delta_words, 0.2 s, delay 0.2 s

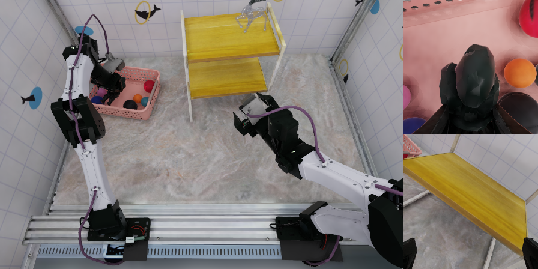R 120 640 461, -39 24 89, 78 -44 45, 93. L -378 756 650, 15 95 26, 92 -4 -39, 35. Camera 845, -4 87 49, 100 4 0

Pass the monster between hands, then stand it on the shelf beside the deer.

R left 73 up 69 near 19 tipaway 16 ccw 14 tipright 1 L right 69 up 103 near 55 tipaway 1 ccw 11 tipright 9 close 35
